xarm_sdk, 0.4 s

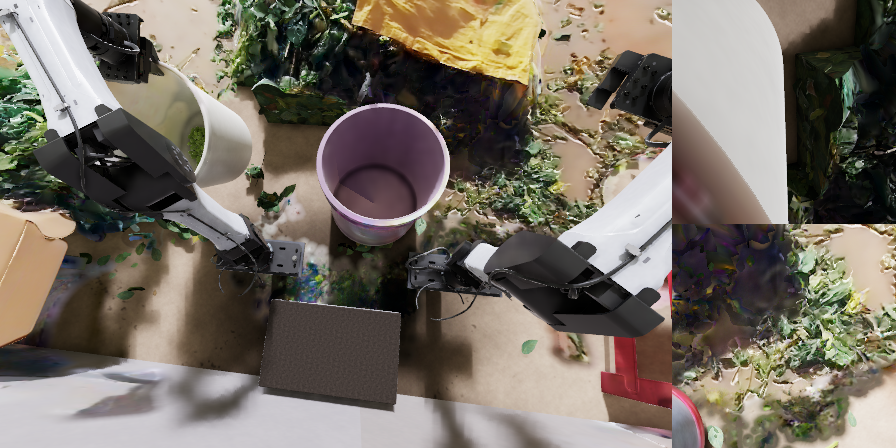R 232 -379 510, 44 -20 -88, -39 -92 1, 95. L 304 399 458, 32 -2 -95, 94 -5 32, 5. Camera -73 -7 916, 23 8 -97, 10 -99 -6
right.set_servo_cartesian([231.6, -379.0, 510.1, 179.4, -28.7, -22.9])
right.set_gripper_position(850)
left.set_servo_cartesian([303.6, 399.1, 458.4, 161.0, 0.4, 86.8])
left.set_gripper_position(49)

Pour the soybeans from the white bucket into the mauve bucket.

right.set_servo_cartesian([231.6, -379.0, 510.1, 179.4, -28.6, -22.9])
left.set_servo_cartesian([340.5, 320.3, 530.6, 140.1, 0.3, 81.1])
left.set_gripper_position(0)
